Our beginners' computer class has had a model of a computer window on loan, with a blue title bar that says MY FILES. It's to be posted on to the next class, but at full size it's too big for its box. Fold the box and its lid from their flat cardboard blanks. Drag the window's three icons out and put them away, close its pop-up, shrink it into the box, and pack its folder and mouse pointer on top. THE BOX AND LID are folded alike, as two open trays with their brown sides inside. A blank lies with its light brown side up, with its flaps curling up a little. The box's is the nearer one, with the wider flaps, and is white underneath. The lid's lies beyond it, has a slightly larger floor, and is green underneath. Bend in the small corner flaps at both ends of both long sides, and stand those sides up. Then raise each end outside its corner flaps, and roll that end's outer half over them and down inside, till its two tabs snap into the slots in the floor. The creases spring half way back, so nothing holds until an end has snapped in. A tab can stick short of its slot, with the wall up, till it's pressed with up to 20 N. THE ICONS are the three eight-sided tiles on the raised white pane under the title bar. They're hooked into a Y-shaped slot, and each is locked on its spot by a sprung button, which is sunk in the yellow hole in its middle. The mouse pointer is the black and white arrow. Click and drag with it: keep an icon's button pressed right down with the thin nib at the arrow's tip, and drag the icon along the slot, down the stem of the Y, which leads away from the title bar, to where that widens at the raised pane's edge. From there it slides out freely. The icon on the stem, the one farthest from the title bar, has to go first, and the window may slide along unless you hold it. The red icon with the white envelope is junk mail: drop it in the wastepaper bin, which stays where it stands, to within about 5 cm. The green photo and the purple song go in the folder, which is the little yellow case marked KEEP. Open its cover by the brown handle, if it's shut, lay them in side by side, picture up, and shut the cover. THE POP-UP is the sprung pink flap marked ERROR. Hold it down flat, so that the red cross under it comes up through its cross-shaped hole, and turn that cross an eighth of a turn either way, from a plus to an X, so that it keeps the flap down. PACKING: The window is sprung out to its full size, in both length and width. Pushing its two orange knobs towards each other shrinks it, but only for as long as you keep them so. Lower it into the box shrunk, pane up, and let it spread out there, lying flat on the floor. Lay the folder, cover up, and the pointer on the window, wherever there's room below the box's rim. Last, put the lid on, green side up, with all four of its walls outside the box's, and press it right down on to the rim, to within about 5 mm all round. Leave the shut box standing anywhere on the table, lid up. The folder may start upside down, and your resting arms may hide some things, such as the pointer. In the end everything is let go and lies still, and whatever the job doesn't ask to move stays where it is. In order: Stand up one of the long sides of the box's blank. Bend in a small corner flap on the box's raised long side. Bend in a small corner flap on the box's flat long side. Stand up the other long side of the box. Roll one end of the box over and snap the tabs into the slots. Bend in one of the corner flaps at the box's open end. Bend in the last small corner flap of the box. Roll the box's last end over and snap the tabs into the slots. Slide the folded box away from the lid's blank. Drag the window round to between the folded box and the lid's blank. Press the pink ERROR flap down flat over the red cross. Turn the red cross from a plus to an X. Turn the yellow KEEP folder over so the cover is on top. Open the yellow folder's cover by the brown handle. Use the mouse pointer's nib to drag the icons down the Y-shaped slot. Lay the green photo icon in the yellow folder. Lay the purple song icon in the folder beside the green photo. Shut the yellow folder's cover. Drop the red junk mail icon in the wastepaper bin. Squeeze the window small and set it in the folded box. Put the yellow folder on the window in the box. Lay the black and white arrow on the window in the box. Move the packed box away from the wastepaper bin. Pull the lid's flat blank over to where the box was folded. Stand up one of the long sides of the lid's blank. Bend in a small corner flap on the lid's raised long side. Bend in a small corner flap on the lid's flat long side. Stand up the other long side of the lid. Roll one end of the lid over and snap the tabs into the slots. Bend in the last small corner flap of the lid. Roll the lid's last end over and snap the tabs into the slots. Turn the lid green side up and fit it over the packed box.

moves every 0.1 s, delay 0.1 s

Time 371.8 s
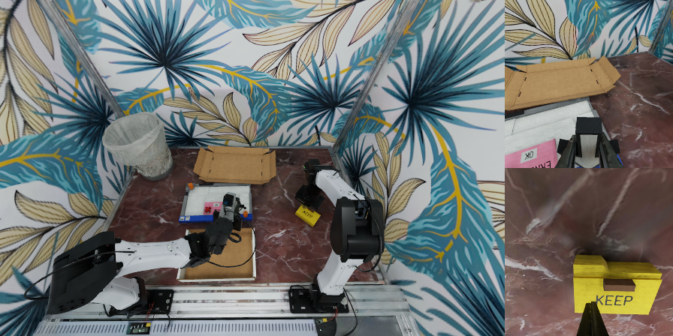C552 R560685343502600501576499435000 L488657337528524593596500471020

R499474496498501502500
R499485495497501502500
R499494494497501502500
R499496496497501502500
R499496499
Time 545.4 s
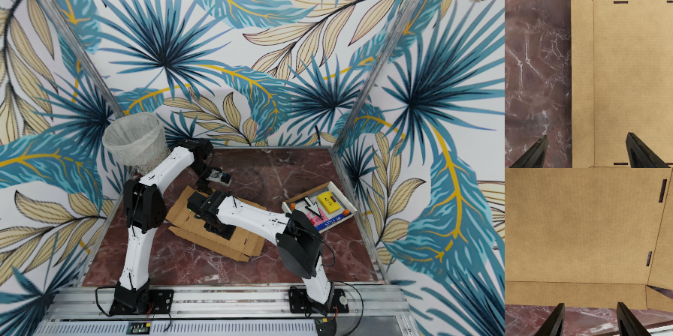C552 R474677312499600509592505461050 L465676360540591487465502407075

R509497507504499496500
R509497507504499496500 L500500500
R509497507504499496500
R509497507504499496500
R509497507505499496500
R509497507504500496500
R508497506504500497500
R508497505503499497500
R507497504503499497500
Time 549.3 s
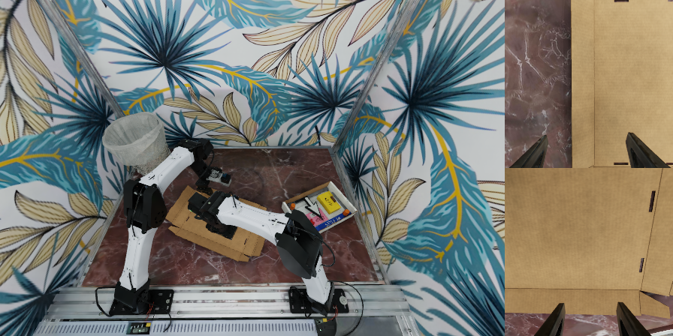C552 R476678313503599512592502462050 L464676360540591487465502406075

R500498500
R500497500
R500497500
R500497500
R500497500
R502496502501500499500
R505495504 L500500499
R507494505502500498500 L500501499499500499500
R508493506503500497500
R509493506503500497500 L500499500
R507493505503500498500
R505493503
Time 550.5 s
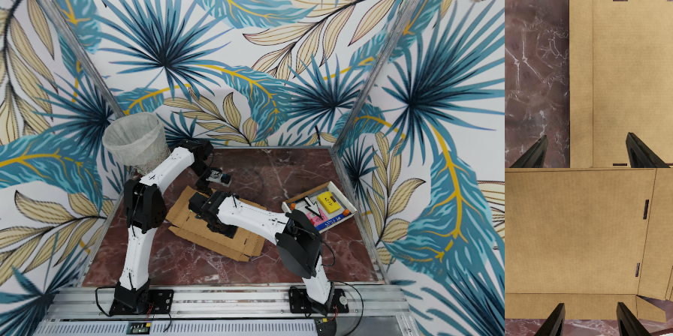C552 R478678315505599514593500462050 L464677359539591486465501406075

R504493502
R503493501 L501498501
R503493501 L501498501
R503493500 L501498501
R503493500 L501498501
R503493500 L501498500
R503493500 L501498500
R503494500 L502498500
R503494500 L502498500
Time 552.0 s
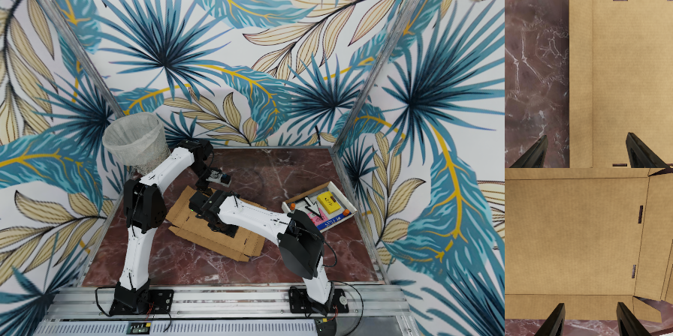C552 R479677315506599516593500462050 L464677359540591486465501406075

R501498501
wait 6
R501498502
R503497503501500499500 L500499500
R505495505502500498500 L500500500
R506494505503499498500 L500500499499500500500
R504494505503499499500
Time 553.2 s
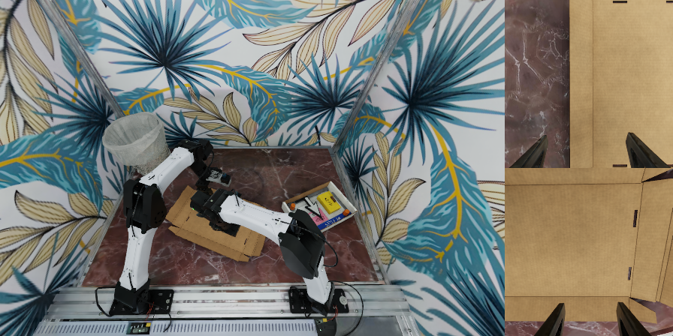C552 R480676316508598516593499462050 L464676359540590486465501406075

R502495504
R501498502
hold
hold
hold
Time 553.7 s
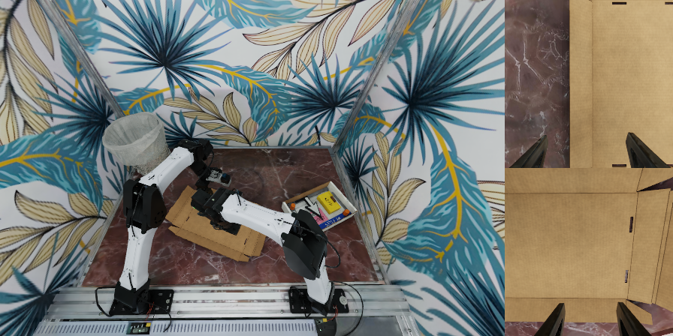C552 R481674317508598519593500463050 L465676359540590486465501406075

L499502500
L499503500
L500503500
L500503500
L500503500
L500504500
L500504500
L500504500
L500504500
L500504500
R500511501 L501513500
R500522502 L501523501
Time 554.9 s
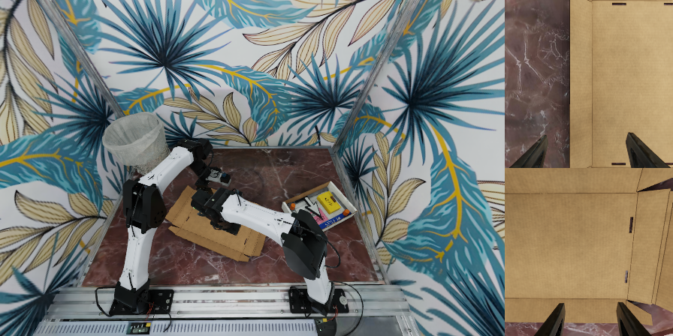C552 R481675317508598519593500463050 L464675359540590486465501406075

R501531502 L501532502
R499533504 L501536503
R497534506500499501500 L502536505501499500500
R495533507 L502537506
R495527506 L502530505
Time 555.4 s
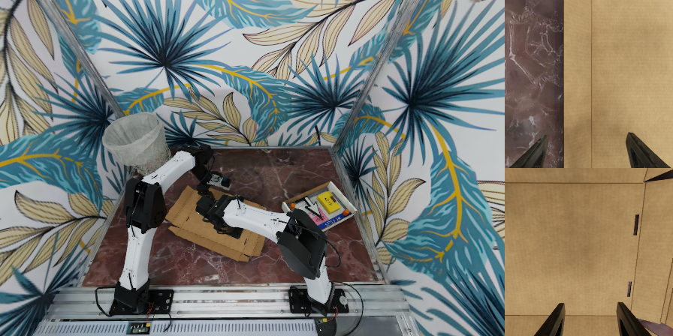C552 R483685317508598519593499463050 L464684359540590485465500406075

R496529504 L502528506
R497529503 L501529504
R498529502 L500531502
R499527501 L499532500497499501500
R499521501 L499528500497499501500
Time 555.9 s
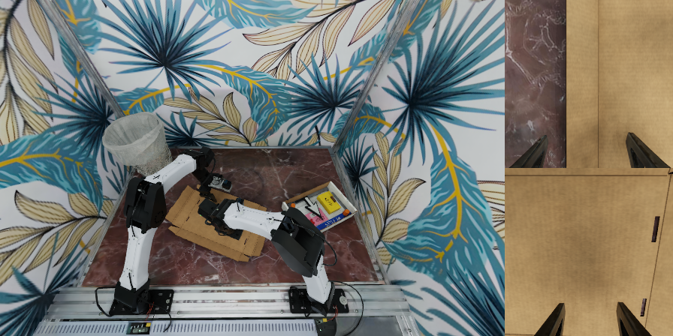C552 R482691319507598520593501464050 L465689360541590488465503406075

R501519499 L499524499497499501500
R502518497497500497500 L499521498497499501500
R503518496496500497500 L500519497497499501500
R503518496496500496500 L500519496497499501500
R504519494495500496500 L499518496497499501500
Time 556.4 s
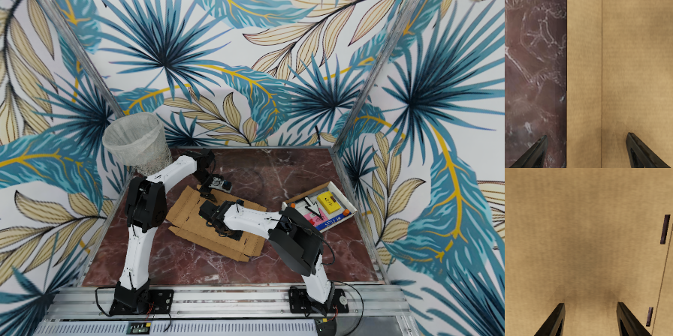C552 R482694319507598520593501464050 L465691361542590488465504406075

R505519494495500496500 L499517496497499501500
R504517494495500496500 L500516497497499501500
R503515495496500497500 L500515497497499501500
R502513496496500498500 L500515497497499501500
R502513496496500498500 L500515497497499501500
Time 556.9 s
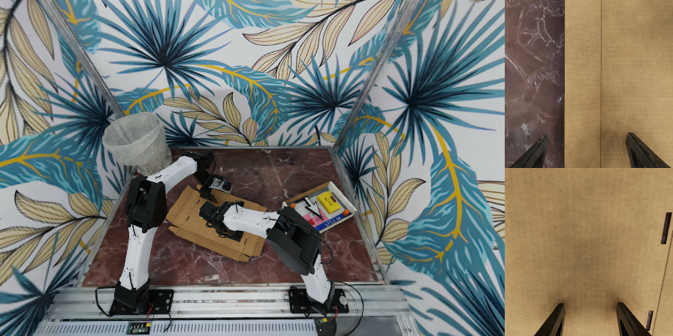C552 R483696318508598519593499464050 L465692361542590488465504406075

R502513496496500498500 L500515497497499501500
R502513496496500498500 L500515497497499501500
R502513496496500498500 L500514497497499501500
R502512496496500498500 L499512497497499501500
R502512496496500498500 L500507499
R501512496496500498500 L500503500
R501512496496500498500
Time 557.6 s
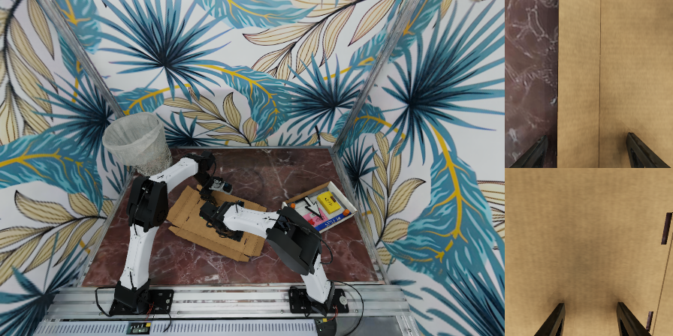C552 R483696318509598519593499464050 L465695360541590486466501406075

R501511496496500498500
R502511496496500498500
R501512496496500498500
R501512496496500498500
R502512496496500498500
R501511496496500498500
R501512496496500498500
R502512496496500498500 L500498500
R501511496496500498500 L500496500
R501512496496500498500 L500495499
R501512496496500498500 L500494498
R502511496496500498500 L499493495
R501511496496500498500 L498493493
R502512496496500498500 L498492492
R502512496496500498500 L497492492
R502511496496500498500 L496491493
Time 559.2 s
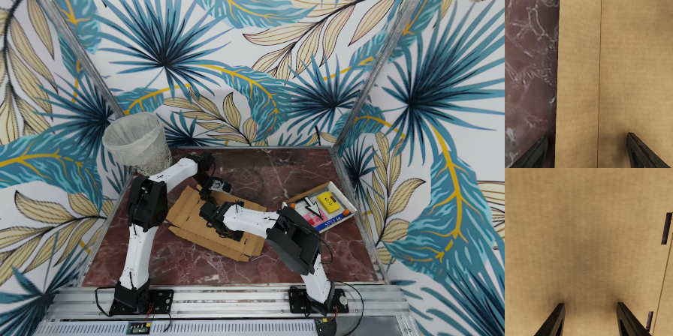C552 R483696318509598519593499464050 L464695360542590486467501405075

R502511496496500498500 L496491494500501502500
R501512496496500498500 L496490494
R502512496496500498500 L496489494
R502512496496500498500 L496488494
R502511496496500498500 L496488494500501503500
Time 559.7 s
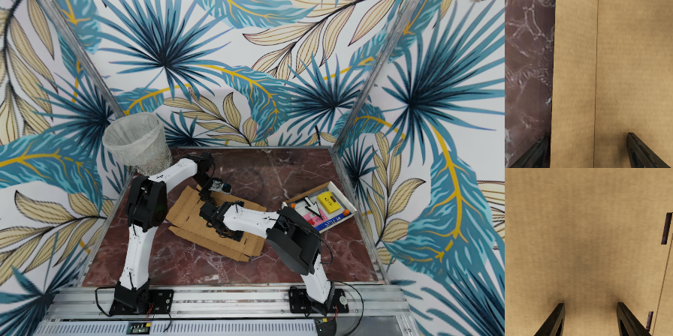C552 R483696318509598519593499464050 L464695359542589485468500405075

R502512496496500498500 L496487495500501502493
R501512496496500498500 L497486496500501502493
R502511496496500498500 L497485498501501502493
R502512496496500498500 L497484497
R502512496496500498500 L497484497500501502494
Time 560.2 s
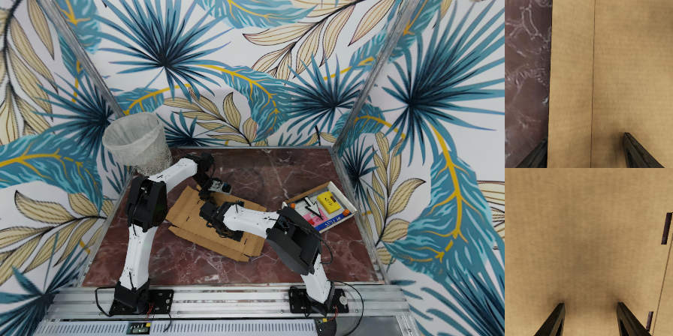C552 R483696318508598519593499464050 L464695358542589484468499405066

R502512496496500498500 L497484496500501502495
R502512496496500498500 L497484495500501503494
R501511496496500498500 L496486495499501503500
R502511496496500498500 L496486494499501503491
R502512496496500498500 L496486494498501503493
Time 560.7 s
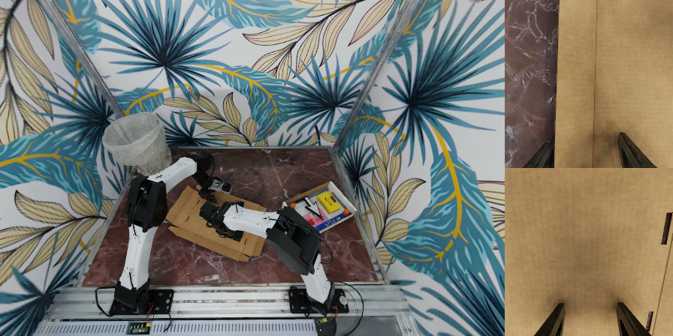C552 R483696318508598519593499465050 L464693359542589485468499405057

R502512496496500498500 L496488493498501503487
R502511496496500498500 L496489492497501503490
R502511496496500498500 L496491492496501504484
R502512496496500498500 L495492490495501504489
R502512496496500498500 L495495489495501504482
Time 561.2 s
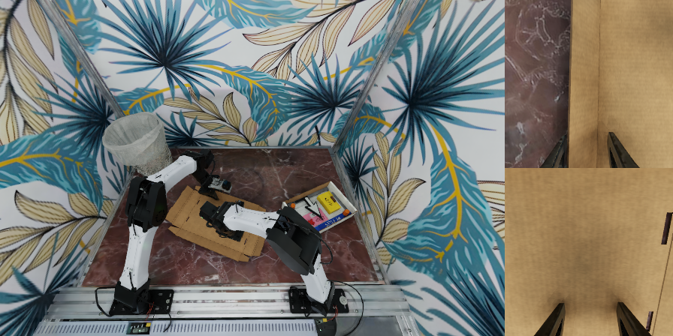C552 R483696318508598518594499465050 L464691360542589485468500405035

R502512496496500498500 L494498488494501504488
R502512496496500498500 L495499488494501505484
R502511496496500498500 L495500488493501505490
R502511496496500498500 L494500488493501505484
R502512496496500498500 L494501488493501505489
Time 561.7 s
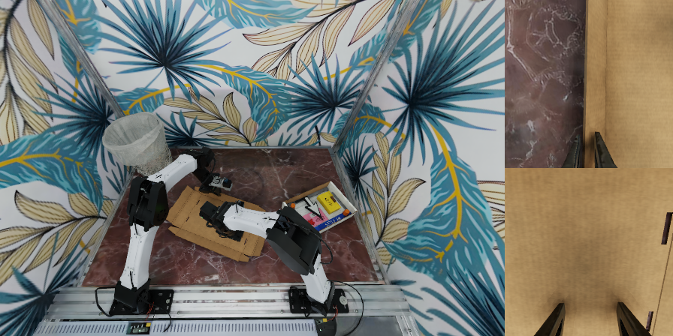C552 R483696318508598518594499465050 L465690362542589486467501405010

R502511496496500498500 L495503490494501504492
R502511496497500498500 L497506495497500503495
R502512496497500498500 L499507500
R502512496497500498500 L499507501
R502512496497500498500 L499507501
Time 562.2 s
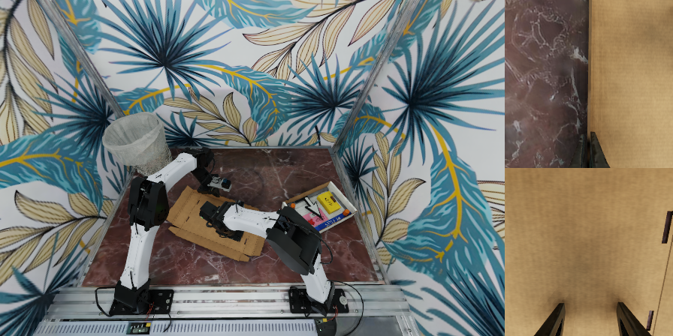C552 R483696318508598518594499465050 L464688358540589481467494406003

R502512496497500498500 L499507501
R502512496497500498500 L499507501
R502512496497500498500 L499507501
R502512496497500498500 L499507502
R502512496497500498500 L499507501
R502512496497500498500 L500507501
R502511496497500498500 L499507501
R502512496497500498500 L499507501
R502512496497500498500 L499507501
R502512496497500498500 L500507501
R502511496497500498500 L499507501
R502511496497500498500 L499507501
R501497497497500498500 L499507501
R500482498498500499500 L500507501
R499467500 L499507501
R497468501 L499507502
R498460503501501502500 L500507501
R502455502 L499506501
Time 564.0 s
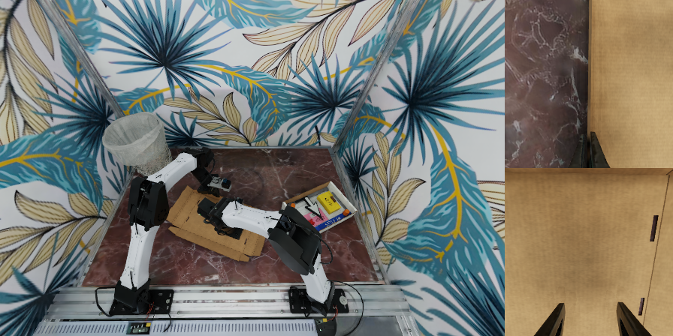C552 R483691318510598517594497465050 L464688358540589481467494406003

R502447504502501503500 L499506501
R512450512501500507487 L499505501
R526460517499500509487 L499505501
R532472517497500508493 L499504501
R534480516496499508488 L499503501
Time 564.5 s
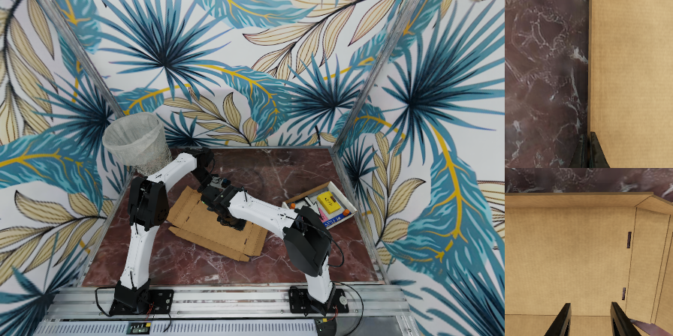C552 R488678323506598517593501463038 L464688358540589481467494406003

R530484514496497508488 L499502500
R524484511496496509493
R524481515497496511488 L500501500
R525480517497496511488 L500500500
R523481514498496511493 L499500500
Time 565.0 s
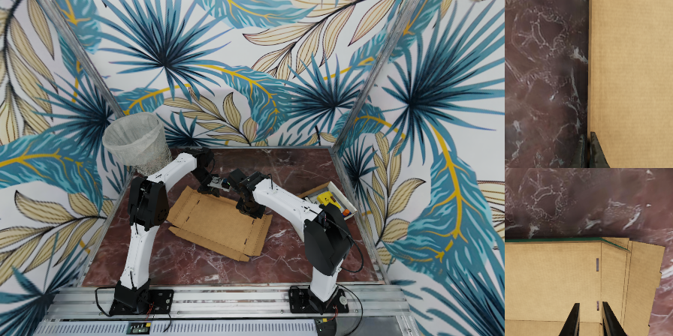C552 R502675331500599511592504460018 L464688358540589481467494406003

R524481515498495511491 L499499499
R524480514497495511492 L499498499
R522480513497495511500 L500497499
R514491509499495509496 L499498498500501502498
R502499506501495508500 L499498497
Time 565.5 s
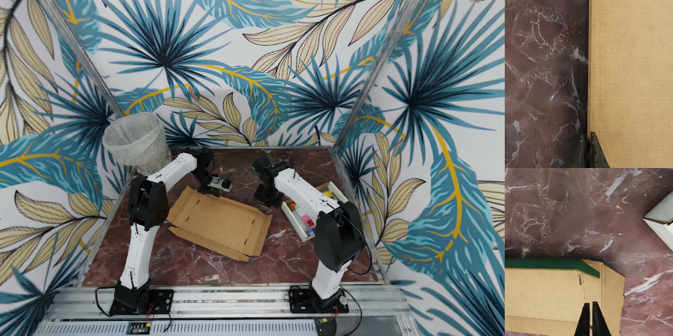C552 R516673338491599505591510459001 L464688358540589480467494406003

R495506503502495507500 L499498497500502502498
R494506501502496505500 L499498496500502502498
R494505503502498505500 L499498496500502502498
R494503505503499504500 L499499496500502502498
R494504504503499504500 L499499496500502502498
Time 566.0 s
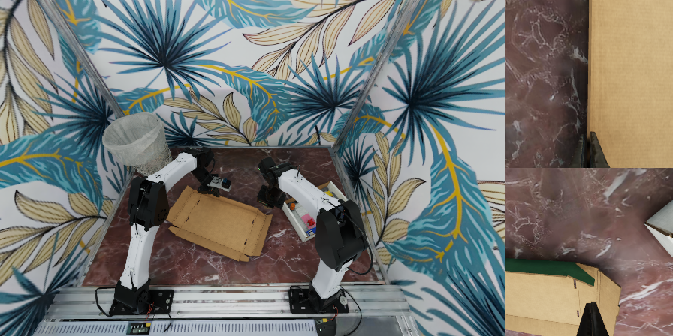C552 R517677338488599503592513462000 L464688358540589480467494406003

R495505503502499503500 L499499496500502502498
R495505503502499503500 L498500496500502502498
R494504504502500503500 L498500496500502502498
R494506503502500503500 L499500496500502502498
R495503503501500503500 L498500496500502502498
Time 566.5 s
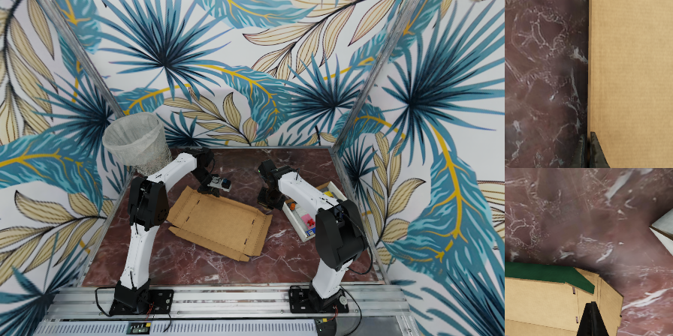C552 R517680339487599504592514463000 L464688358540589480467494406003

R495501503501500503500 L498500496500502502498
R495499503501500503500 L498500496
R495499503 L499500496500502502498
R495499502 L499500496500502502498
R496499501 L498500496
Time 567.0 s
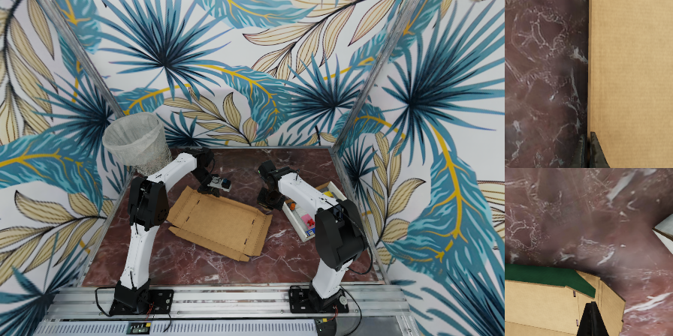C552 R517681339487599505592514463000 L464688358540589480467494406003

R496499501 L498500496
R496499501 L498500496
R496499501 L498500496
R496499501 L499500496
R496499501 L499500497
R497499501 L498500497
L498500497
L499500497
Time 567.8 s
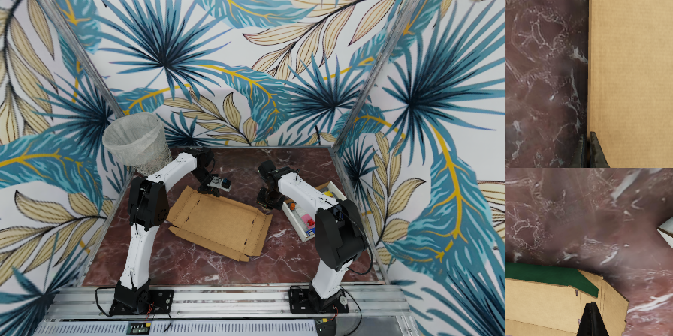C552 R516681339485599505592516463000 L464688358540589480467494406003

L498500497
L498500497
L498500497
L498500497
L499500497
L499500497
L499500497
L498500497
L498500497
L498500497
L498500497
L498500497
L498500497
L499500497
L499500497
L498500497
L498500497
L499500497
L499500497
L498500497
L498500497
L499500497
L498500497
L498500497
L499500497
L499500497
L498500497
R500510502 L499500498500501501498
R500519505 L500499500500500500498
R501528507
R502534506
R501527494
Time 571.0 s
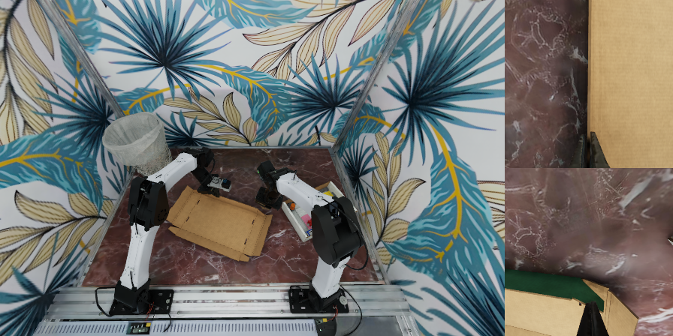C552 R515685342484599506591517463000 L464688358540589480467494406003

R497517484
R493507477
R490501475
R485495477
R483493480
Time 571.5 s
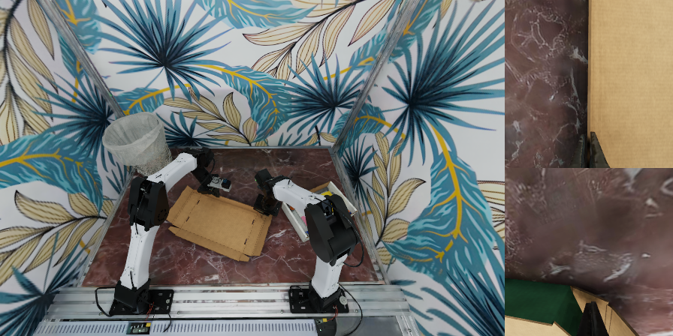C552 R513692337485599503592515463000 L464688358540589480467494406003

R489479488
R497466495
R504452500
R505456502
R502468484
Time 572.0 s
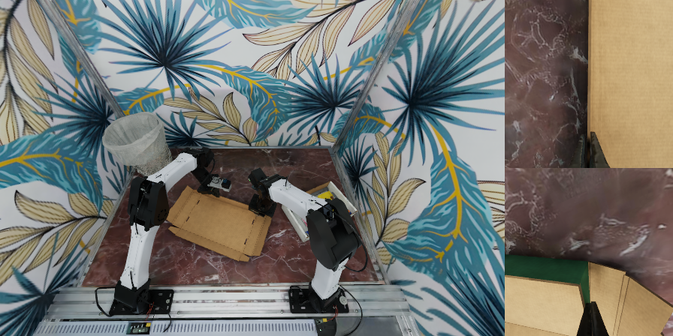C552 R508684335483599504592517464000 L464688358540589480467494406003

R501484464
R499491452498500497500
R496495446498500497500
R496495449
R497496451501503498500
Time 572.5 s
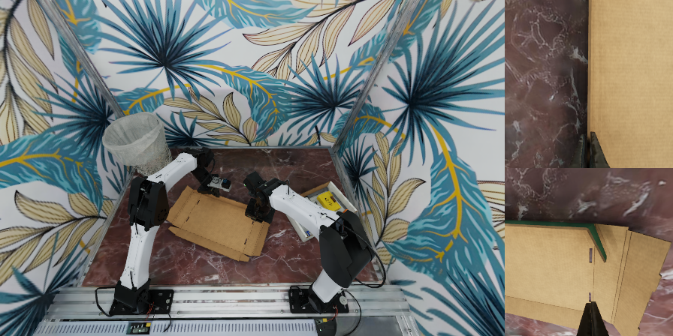C552 R504678323483598504592517465000 L464688358540589480467494406003

R501497466501503498500
R500498467502504498500
R499498466502504498500
R497499456501502498500
R500498467
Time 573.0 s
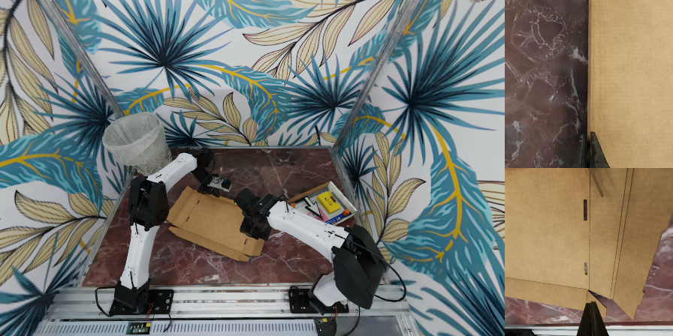C552 R501678308484599503592516465000 L464688358540589480467494406003

R502499468502504500500
R503501468503504501500
R502501464503503501500
R507503474506503509500
R512506486508503515500
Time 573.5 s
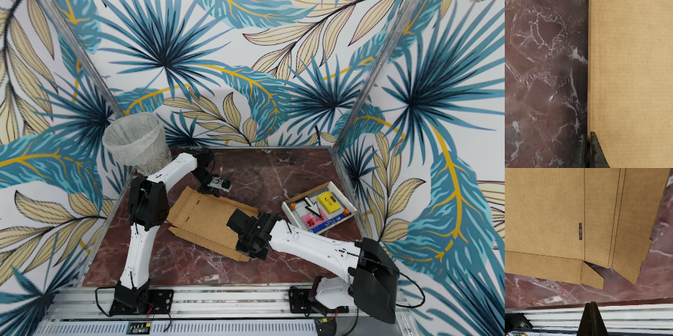C552 R498677293481598503592519466000 L464688358540589480467494406003

R516508492509503519500
R509505496510501520500
R502503499509501519500
R499501501506500513500
R499501501505500512500
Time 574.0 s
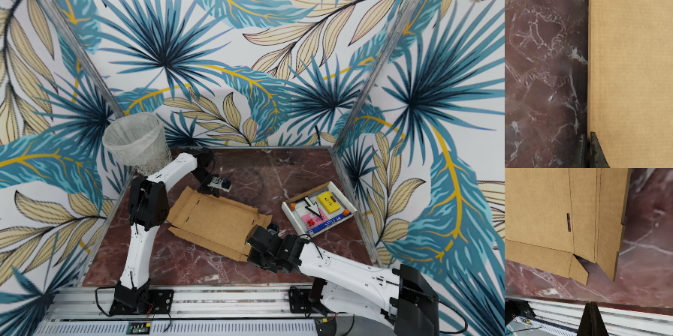C552 R504681288463592512586539467000 L464688358540589480467494406003

R501502501505500512500
R505505498506499512500
R505504497506499513500
R502502498506498511500
R500501500505498508500
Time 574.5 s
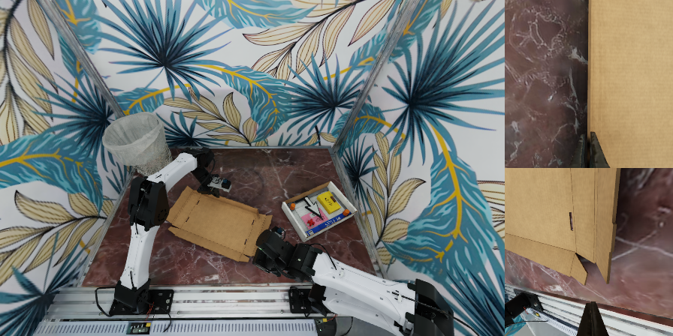C552 R505682287451586516580551468000 L464688358540589480467494406003

R498500501504498505500
R499500502503499503500
R500501501503499502500
R501502501
R501502501
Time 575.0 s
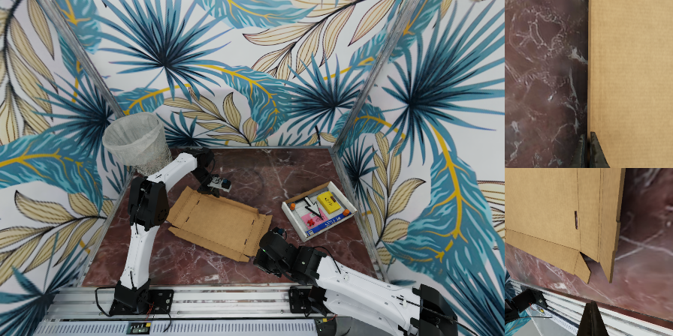C552 R504682287447583517577555469000 L464688358540589480467494406003

R501502501
R502503500
R502503500
R502502500
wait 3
R500511501
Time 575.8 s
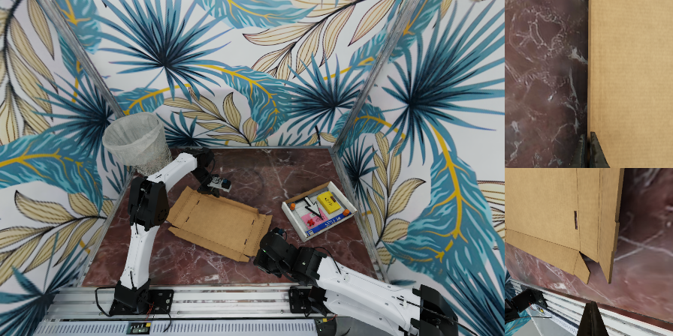C552 R504682287447583518577556469000 L464688358540589480467494406003

R499520501 L500500500
R499527502
R496527503
R492519505
R490512507502500502500
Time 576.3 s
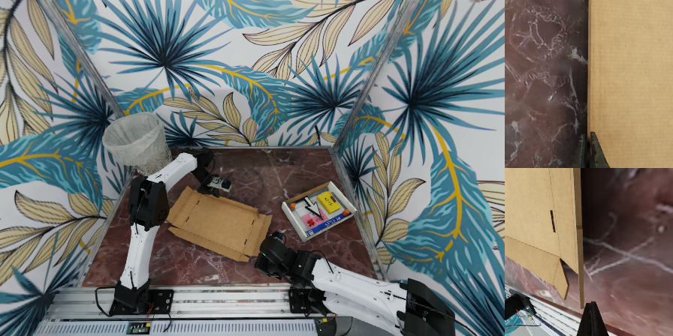C552 R506692287449584517578554470000 L464688358540589480467494406003

R488508508503500503500
R488509507502500502500
R487507506
R485502507
R484493509502501502500 L500499498
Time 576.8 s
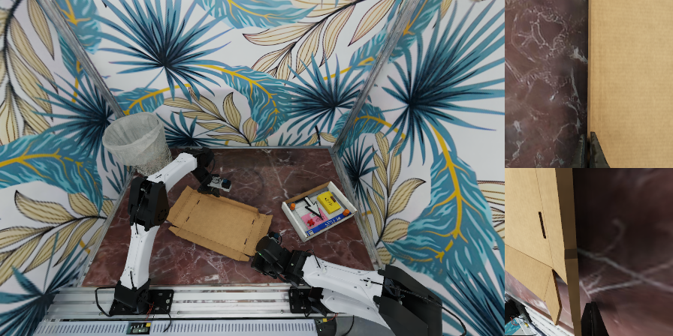C552 R502696288448584516578554470000 L464688359540590481467495406003

R485487511502501502500 L500499497
R487483513502502502500 L499499497
R486479515503502502500 L499499497
R483478517503501503500 L499499497
R481479519504501503500 L500499497
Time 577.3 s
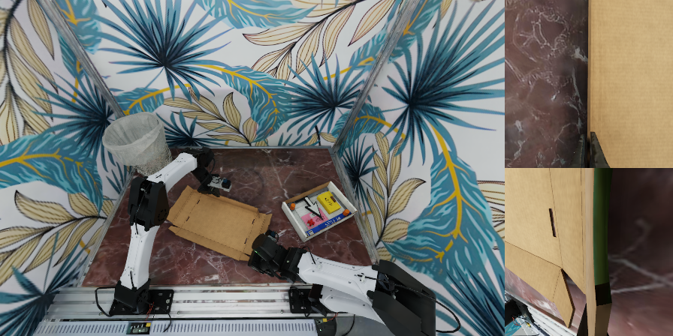C552 R500694289449585515579553470000 L464688359540590481467495406003

R480481520504501503500 L499500496
R478480522505501504500 L500500495
R474481523505501505500 L500499494497500501498
R471482524506501506500 L501500492496500501498
R470480524507501507500 L501499491496500501498
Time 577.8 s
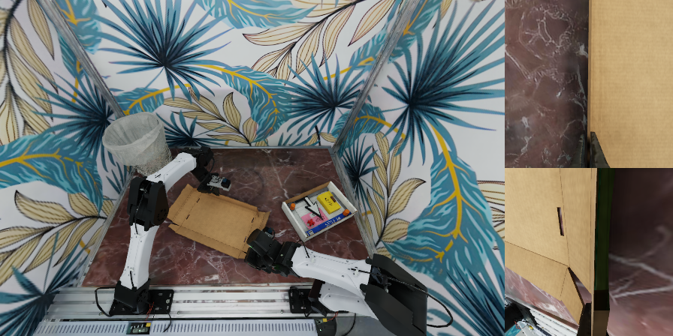C552 R498693291453587513581549468000 L463688361541590484466498406003

R470476524507501509500 L502499488495499501498
R477467521508501510500 L504500487494499501498
R482462518508501511500 L504500486493499501498
R486459516508500511500 L504499485493499501498
R490460514508501510500 L504499485493499501498
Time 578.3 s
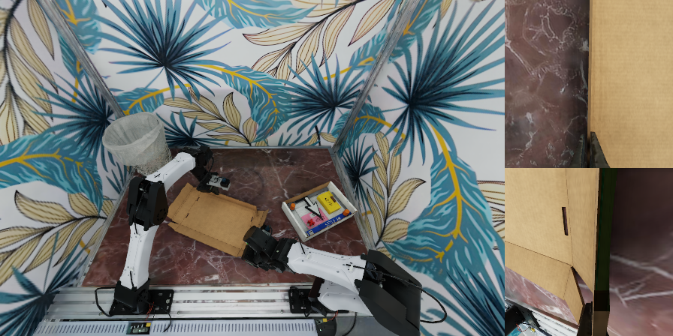C552 R496691292453587513581549468000 L463688362541590485466500406003

R495467512507501506500 L503500486494499501498
R497472511506501504500 L500501488494500502498
R497474511506501504500 L499501489495500503498
R500479508505501503500 L499501489495500502498
R503483506503501501500 L499500489495500502498
